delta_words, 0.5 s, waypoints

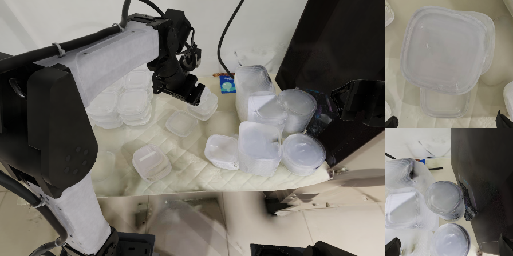R 306 270 254, 4 58 81, 100 2 -6, 92. L -37 427 409, 20 95 25, 85 -4 -52, 91. Camera 568, -2 82 57, 100 2 0

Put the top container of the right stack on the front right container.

R right 0 L left 1 down 21 away 7 tipaway 1 ccw 2 tipleft 1 open 1
